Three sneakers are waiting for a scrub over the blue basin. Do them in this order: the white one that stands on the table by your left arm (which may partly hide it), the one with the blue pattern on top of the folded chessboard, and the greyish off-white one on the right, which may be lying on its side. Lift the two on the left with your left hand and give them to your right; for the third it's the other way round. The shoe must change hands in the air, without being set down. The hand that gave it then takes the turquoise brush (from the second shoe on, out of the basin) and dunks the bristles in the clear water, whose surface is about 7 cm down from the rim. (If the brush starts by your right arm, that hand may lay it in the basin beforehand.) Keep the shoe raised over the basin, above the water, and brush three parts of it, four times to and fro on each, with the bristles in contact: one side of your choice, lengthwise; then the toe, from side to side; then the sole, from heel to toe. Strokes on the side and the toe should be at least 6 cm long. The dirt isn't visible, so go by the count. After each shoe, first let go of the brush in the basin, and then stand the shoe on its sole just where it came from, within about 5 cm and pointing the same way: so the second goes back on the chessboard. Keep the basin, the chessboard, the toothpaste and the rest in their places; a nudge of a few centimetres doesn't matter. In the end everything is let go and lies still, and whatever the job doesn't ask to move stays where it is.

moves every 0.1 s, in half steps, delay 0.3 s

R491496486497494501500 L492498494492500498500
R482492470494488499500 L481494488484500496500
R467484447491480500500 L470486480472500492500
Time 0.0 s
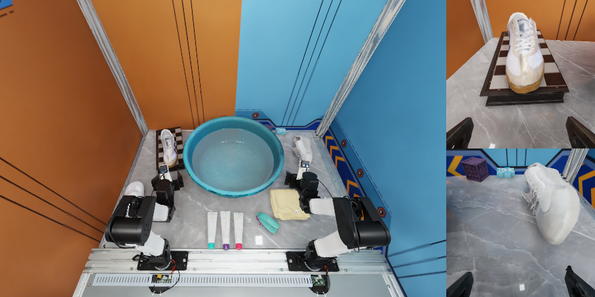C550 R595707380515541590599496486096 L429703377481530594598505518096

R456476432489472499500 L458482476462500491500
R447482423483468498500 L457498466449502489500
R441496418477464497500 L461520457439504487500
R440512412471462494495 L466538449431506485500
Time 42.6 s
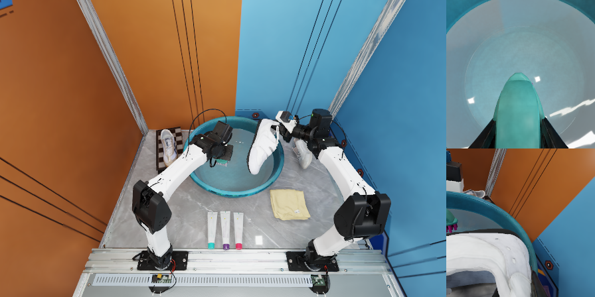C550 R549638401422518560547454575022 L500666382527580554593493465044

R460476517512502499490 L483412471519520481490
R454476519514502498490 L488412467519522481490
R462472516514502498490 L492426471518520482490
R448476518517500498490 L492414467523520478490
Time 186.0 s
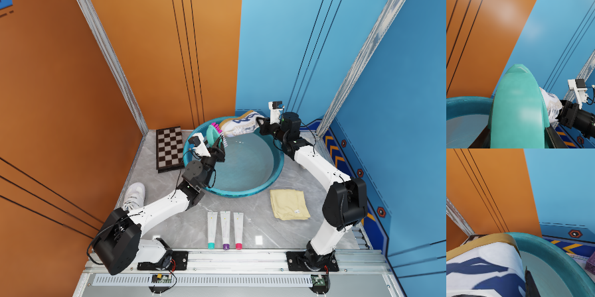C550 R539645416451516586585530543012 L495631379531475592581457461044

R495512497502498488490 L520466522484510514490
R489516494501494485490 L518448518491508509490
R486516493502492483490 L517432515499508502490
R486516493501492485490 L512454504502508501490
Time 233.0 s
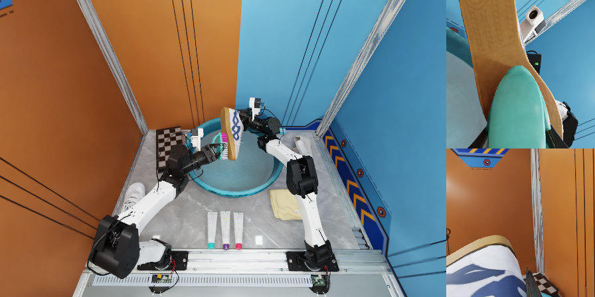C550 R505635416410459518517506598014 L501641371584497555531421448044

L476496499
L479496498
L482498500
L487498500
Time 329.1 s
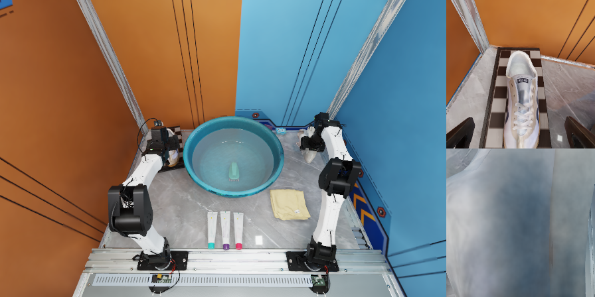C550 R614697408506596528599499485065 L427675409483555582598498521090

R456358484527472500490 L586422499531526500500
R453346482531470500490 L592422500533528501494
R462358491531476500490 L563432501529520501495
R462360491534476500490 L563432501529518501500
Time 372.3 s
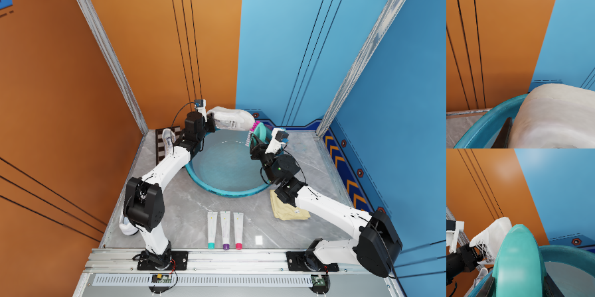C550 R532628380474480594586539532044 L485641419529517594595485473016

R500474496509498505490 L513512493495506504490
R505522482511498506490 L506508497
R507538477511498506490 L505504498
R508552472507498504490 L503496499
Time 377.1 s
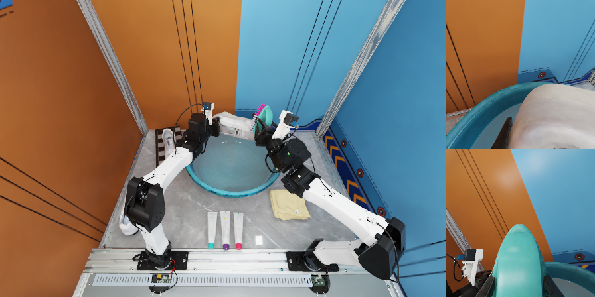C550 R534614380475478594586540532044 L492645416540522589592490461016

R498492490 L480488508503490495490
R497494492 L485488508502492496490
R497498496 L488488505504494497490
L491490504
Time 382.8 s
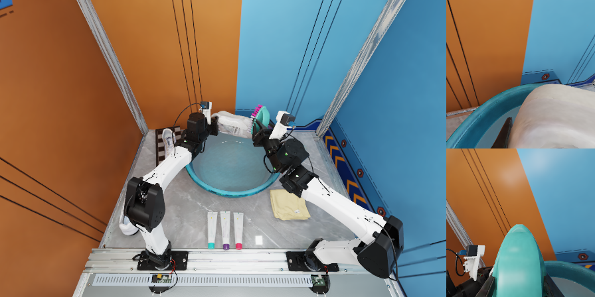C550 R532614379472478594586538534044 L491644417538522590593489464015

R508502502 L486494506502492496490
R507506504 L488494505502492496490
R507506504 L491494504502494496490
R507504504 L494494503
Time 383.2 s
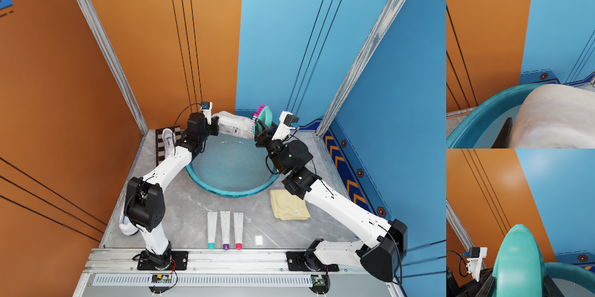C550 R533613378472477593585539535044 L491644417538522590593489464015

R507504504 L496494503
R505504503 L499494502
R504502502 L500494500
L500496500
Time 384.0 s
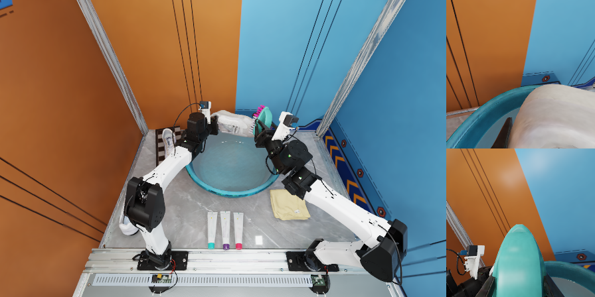C550 R533614378473478594586538534044 L490644418536520591593487466015

hold
R506494489 L503500499
R513492480499498502490 L504500500502502501490
R523496465493490505490 L512500502508514497490
R529506457487482507490 L521500504516524495490
R524524458479472510490 L536502505522536491490
R515540467475466509490 L539516507523544490490
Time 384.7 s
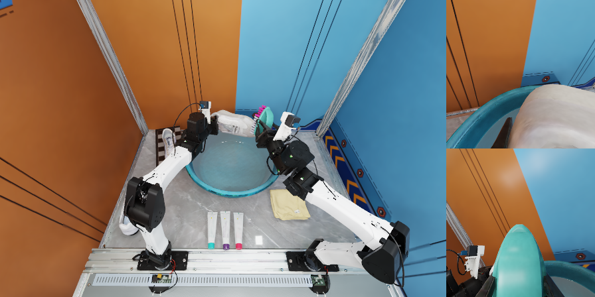C550 R535612375473478594585540534044 L490643418536519591593487466015

R500558478469460509490 L547524509523548490490
R490570481464454508490 L554532508523550490490
R485574481464452508490 L561536504522552489490
R482570477463450510490 L564532502521552486490
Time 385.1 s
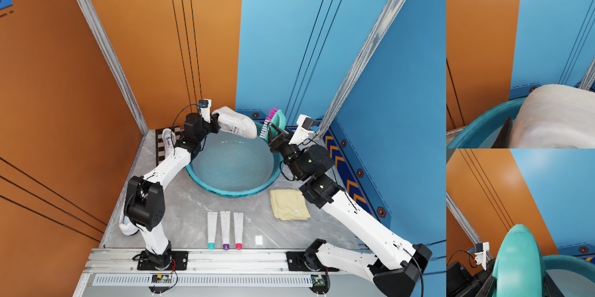C550 R543612368465482592578549539044 L495637418552502585585487449015

R482564473464448513490 L565526500522552484490
R483562471465446516490 L565516500523550482490
R482564470465446516490 L569502497524548481490
R476566467464444517490 L571494494525548477490
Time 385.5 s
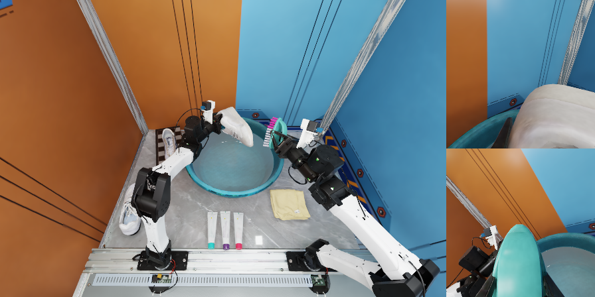C550 R544620366450494586567560544044 L504638418571487570569489428015

R469560468467446517490 L573498490521540477490
R466552471472452515490 L567510492513532480490
R468538479479462510490 L553524494502522488490
R463532488486472506490 L536530501495514493490
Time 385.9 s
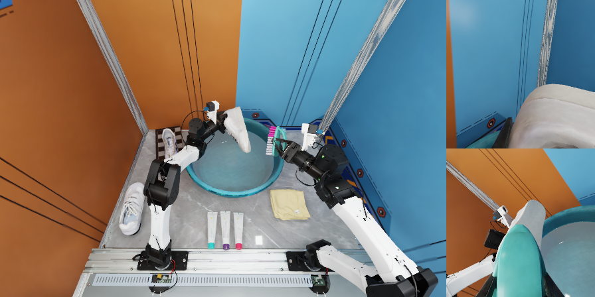C550 R545629363433502575552572545044 L513634418581468549550496414015

R463526497491480504490 L519534512490506497490
R465526502494486503490 L514542521488502498490
R466522505496490503490 L512552529484498501490
R473514504501492503490 L512562533481498502490
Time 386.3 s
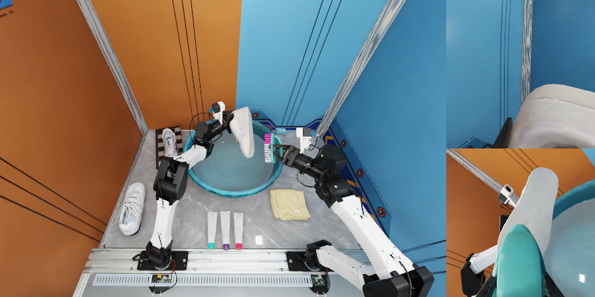C550 R542633360424505565543579544044 L521630413584458536540501408015

R477510506502494501490 L510566537478496504490
R479508510 L508562538478496504490
R476510512 L507560535478496504490
R476512512 L507560535478496504490
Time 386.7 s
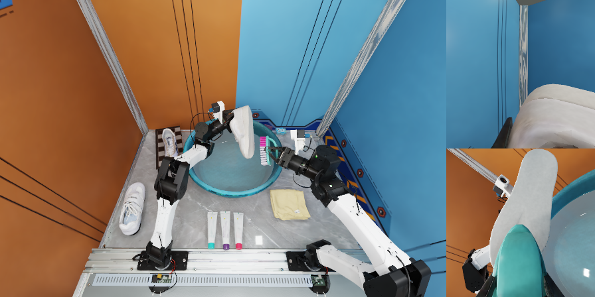C550 R538635360422506562541580544044 L521629413583456534539503408015

R482510513 L507560535478496504490
R487506511 L507558535479496505490
R492506512 L505546530482496504490
R493506510 L502526519487496503490
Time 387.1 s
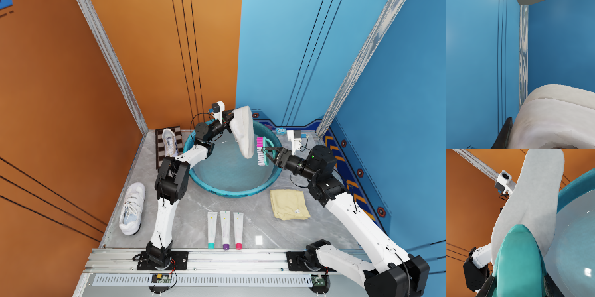C550 R535636360421506560540580544044 L521631414583456534539502408015

R493506510 L500506509496496500490
R493508510 L497494501
R494506508 L499492497
R495504504 L500492496
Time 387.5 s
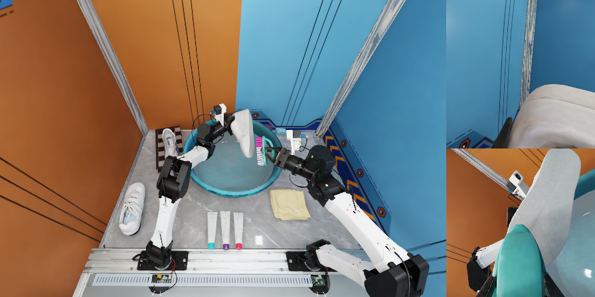C550 R535636360421506561540580544044 L522638418583462539541494409015

L501492494
L501492494
L501492494
L500492496
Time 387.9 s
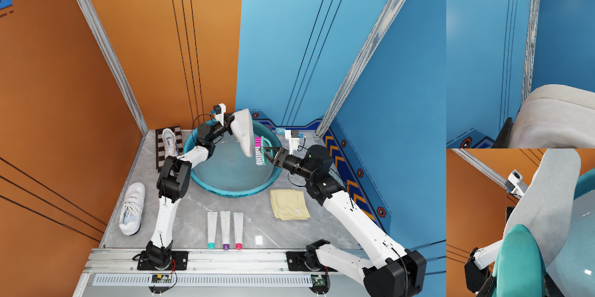C550 R534637361421506561540580545044 L522637418583461540541494409015

L498494495
L498494495
R478514507496496500490 L498494495
R455528513488492501490 L498494495
R463524542487486500490 L499494497
R486508567488484501490 L499494497
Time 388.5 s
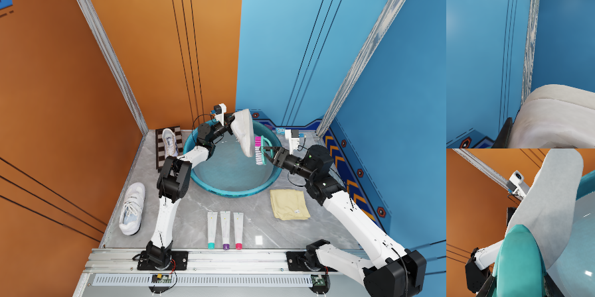C550 R534637361421505560540580545044 L522637418583461540541494409015

R502496578489484499490 L506496492
R510490582493486501490 L511496488
R506482571495486502490 L510496489
R505480564497488501490 L507498490
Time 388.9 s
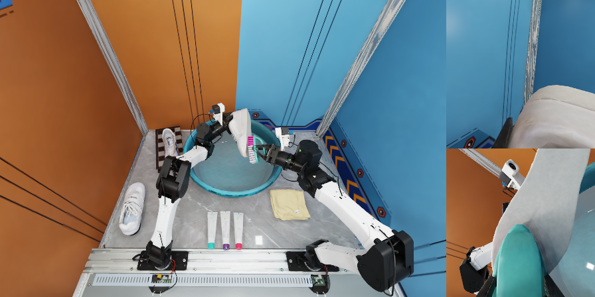C550 R530642371418510556538582542044 L521637419582461541542494410015

R505486568497492501490 L507498490
R503490572498494499490 L506498492
R503492569498494499490 L503498495
R504494574496494498490 L502498496
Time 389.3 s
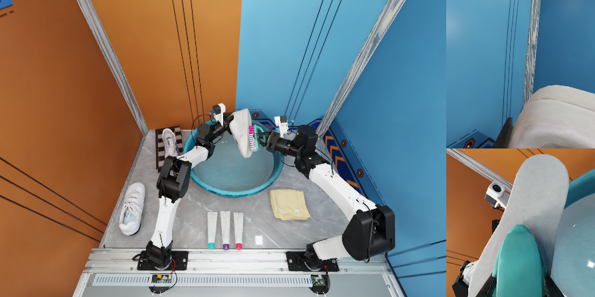C550 R531640384416510553536584541044 L521637418582460541542495410015

R505498577496494500490 L503498495
R504498574494496499490 L503498495
R506496575496498500490 L502496496
R508492576498498499490 L502496496
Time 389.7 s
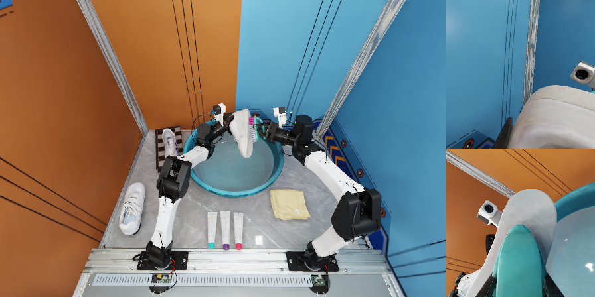C550 R531639397416510553536584542044 L521637418583461540542495409015

R508488572500500500490 L499494497
R498496517 L499494497
R492508464497502501490 L500494496
R490514436 L500494496
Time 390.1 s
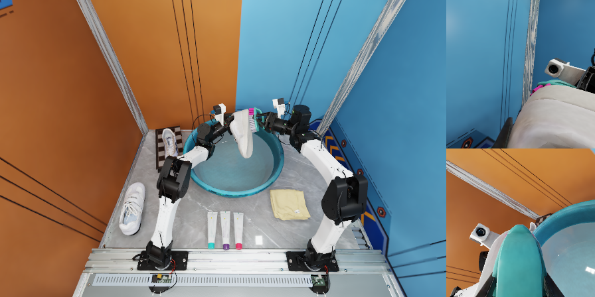C550 R532637409416508553535583543044 L522637418583461541542494409015

R490510416496504500490 L498490499
R482506405493498501490 L487484507502494496490
R475502404493494501490 L484486514500492496490
R475500399495492502490 L485488517497490496490
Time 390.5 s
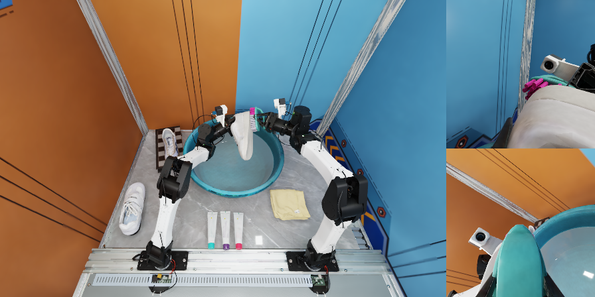C550 R534639405419508558538582542044 L524639416585463536538496407015

R476498395495492502490 L486492518497492496490
R480498400495494502490 L489494517496492498490
R481496398496496503490 L493498514496494498490
R487496399496502503490 L497500510
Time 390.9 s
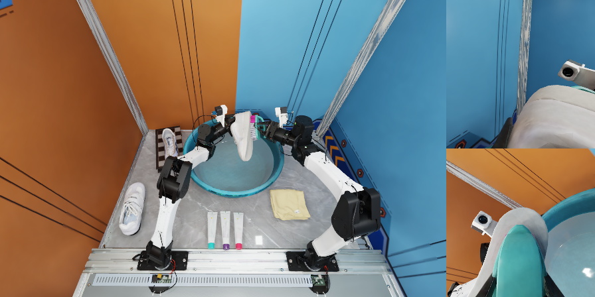C550 R532641392420510559539583540044 L523637415585461536538497408015

R491500405496504503490 L499502506
R488498410499506502490 L500504504
R486500418499504502490 L498504504
R487504430499506502490 L501504503
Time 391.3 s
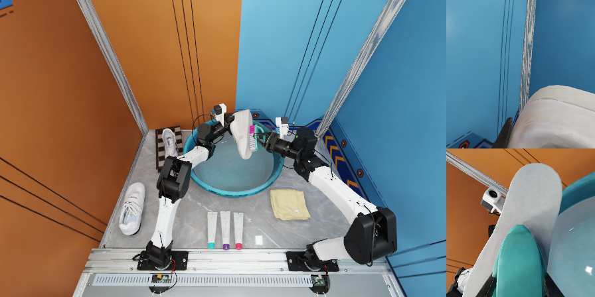C550 R531641378421509560540583540044 L523636416584460538540495408015

R489506443
R493506458497504501490
R503502472 L501504498
R512498481496498500490 L501504498
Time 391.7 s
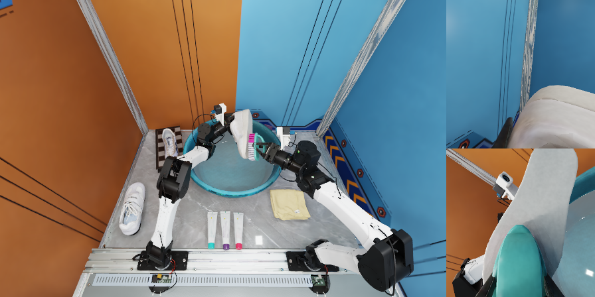C550 R529640367423507563541582541044 L522636417583461539540494409015

R516496486496496500490 L502506496
R521494486496494500490 L505506496
R522490484496494500490 L505504496
R522488484497494501490 L503504495
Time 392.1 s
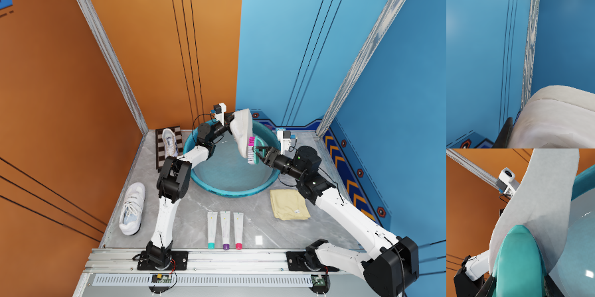C550 R528640364423507564541582540044 L522636418583460540541494409015

R520486483498492499490 L503504495
R515486485500492500490 L503506495
R509486487500494500490 L503506495
R503484486 L503504495
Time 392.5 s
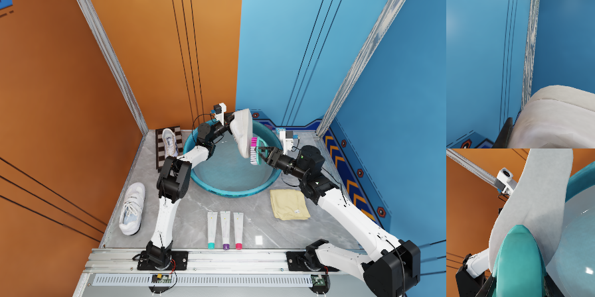C550 R531640364423508563541582540044 L522636418583460540542494409015

R503484486 L502504496
R505484487 L502504496
R505484487
R503484490
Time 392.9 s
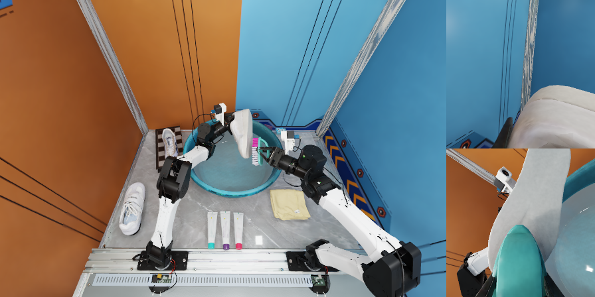C550 R532641363422509562540583539044 L522636417583461539541495409015

R503486495
R503490499
R502492501
R502492501 L499504502
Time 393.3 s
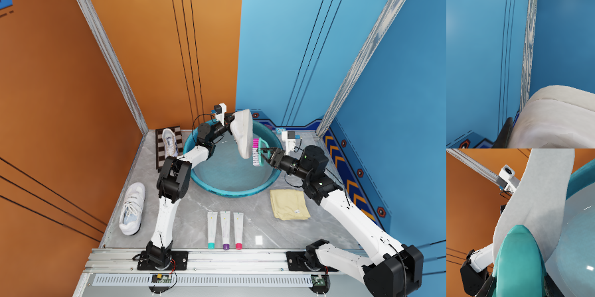C550 R532640362421509561540583540044 L522636417583461539540495409015

R500494500 L499504502
hold
hold
hold
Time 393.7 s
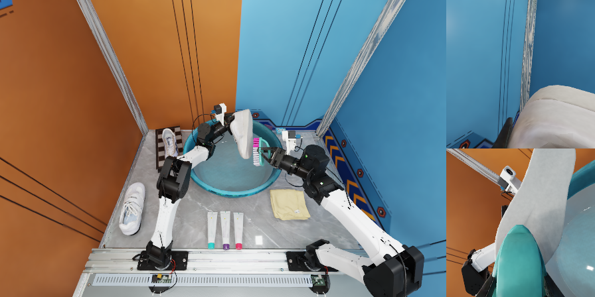C550 R533639362421508561540582540044 L522636417583461539540495409015

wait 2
R471510499504502502490
R444518496506504501490
R443520497507504504490
R470524536502500501490
R502526578494496499490
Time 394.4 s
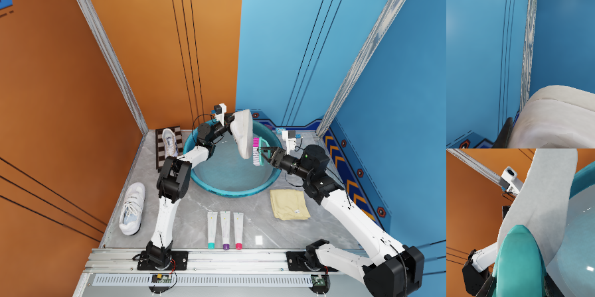C550 R530638361421507561539582542044 L522636417583461539540495409015

R509522590490490497490
R510514593492490498490 L508500497
R505502577497488501490 L505500498
R501500568497488501490
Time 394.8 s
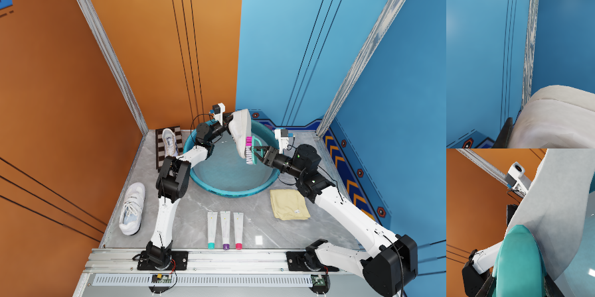C550 R527640369420507560539582542045 L521637418583461539541495409015

R503504573498492499490
R503510581496494498490
R503514576496496498490 L498500504
R506520580494496499490 L495500504
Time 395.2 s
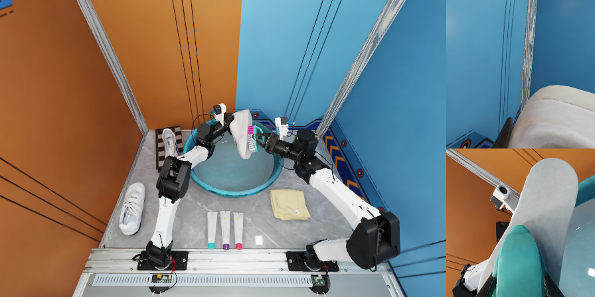C550 R529637381419507558537582543045 L522637417584461539540496409015

R507524582492496498490 L495500504
R506524580492496498490 L495500504
R509520583492500498490
R510516582494502499490
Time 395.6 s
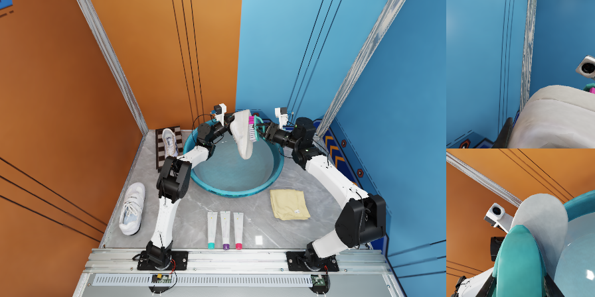C550 R531636394418506557537582544045 L522637417584461539540496409015

R511512580
R498524526496504500490
R485536472493504501490
R478542442493504501490
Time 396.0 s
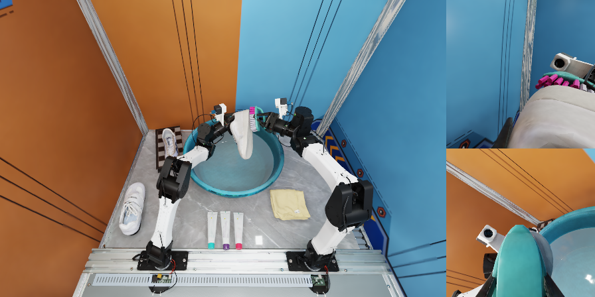C550 R533633407419505558537581545044 L522637417584461539540495409015

R478522421
R480504413
R481506416501500503490
R484512417
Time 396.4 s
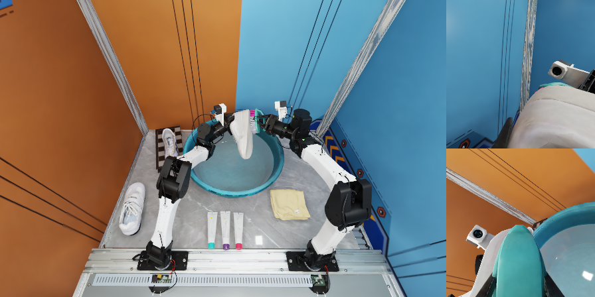C550 R533638402421508561539583541045 L522637417584461539540495409015

R486518418495504502490
R489524425493506501490
R490524423495510502490
R493526422496512503490
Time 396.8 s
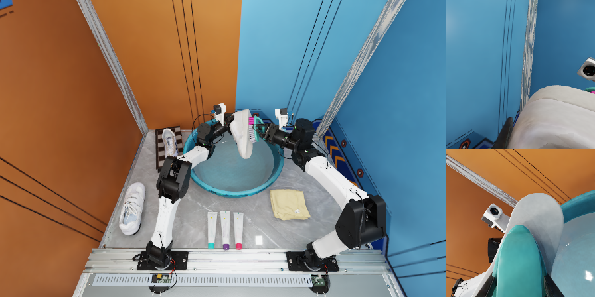C550 R530637387420507560539582543044 L522637417583461539540495409015

R497530428495516502490
R488530428496512503490
R480528431499510502490
R478534434497508501490
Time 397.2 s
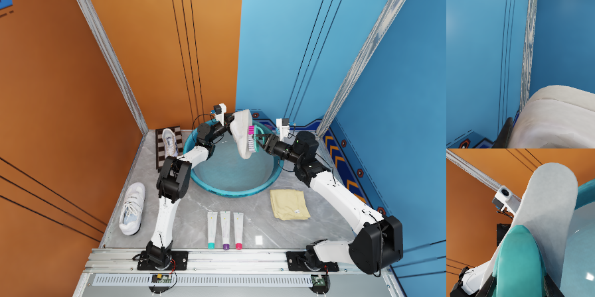C550 R529638373421506562539581543044 L522637417583461539540495409015

R488528489494496499490
R497524541490484497490
R500524570488476498490
R503522585488482496490
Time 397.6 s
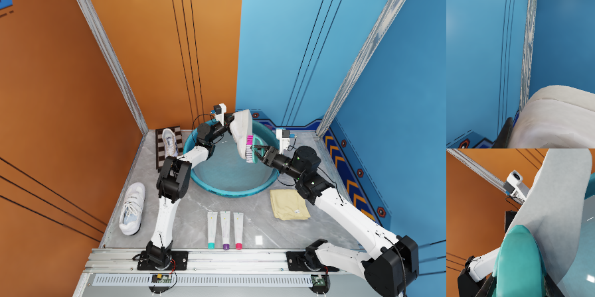C550 R526637362423503564540580544045 L522637417584461538540495408015

R502518575490484497490 L505500496
R500508565494486499490 L506500497
R503510573496492500490 L507500495
R504518579494494499490 L505502494
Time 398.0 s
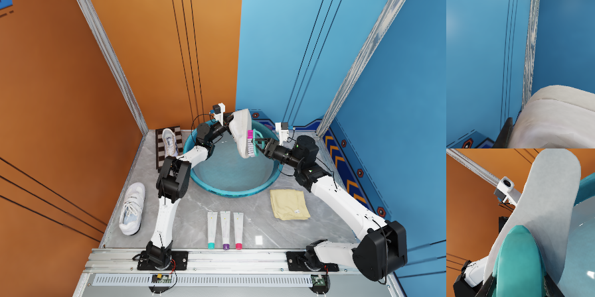C550 R528638375419507559538582543045 L521636418582461541542495409015

R503522576492496498490 L502502496
R505522581492496498490
R507522582492496498490
R506522580492496498490
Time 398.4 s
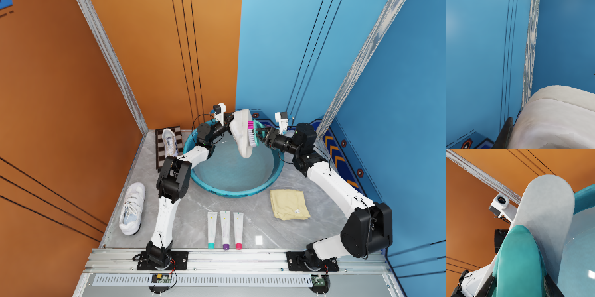C550 R530637388418506558537582544045 L522636418582461540542494409015

R510522582492500498490
R510518582494502499490
R509514579
R498524526496502500490
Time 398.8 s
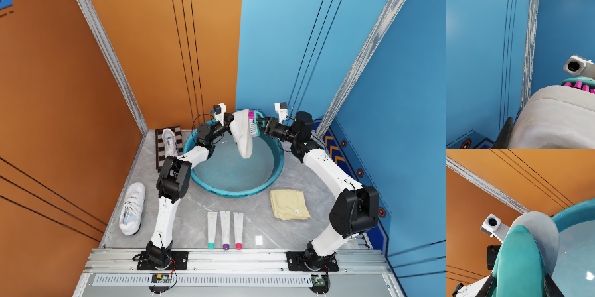C550 R532635401418506558537582544044 L522637417583461540541495409015

R487536473494504499490
R478540442494504499490
R480522422
R481502411503502504490
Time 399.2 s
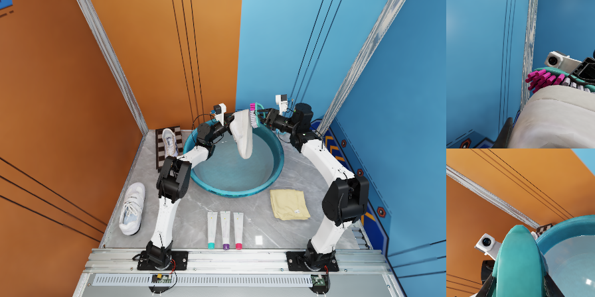C550 R533636407419506559537582543045 L522637417583461539541495409015

R482506417
R486512418498502504490
R487518421
R489522425495504502490
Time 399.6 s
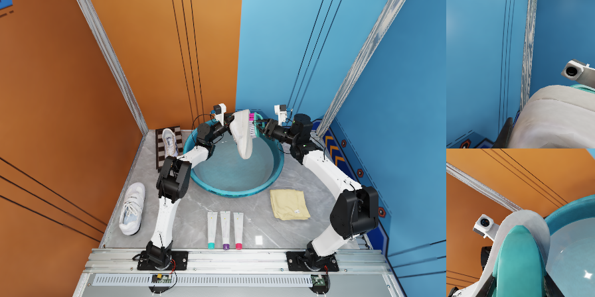C550 R531638394420507560539582542044 L522636417583461539540496409015

R490520423496510503490
R493520422497514501490
R495524427496516503490
R492526433496514503490 L497500505
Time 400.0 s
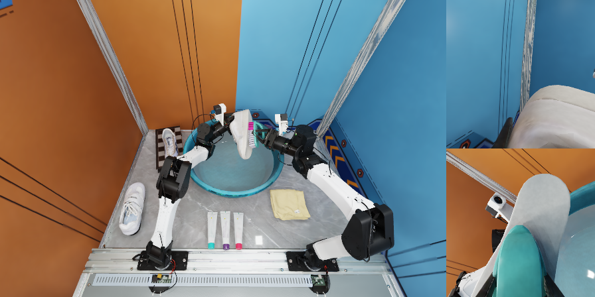C550 R529638381420506560538582542044 L522636417584461538540496408015

R491530444497514501490 L497500505
R493534458497516501490 L497502505
R492532467497514501490 L498502504
R493530474496512500490
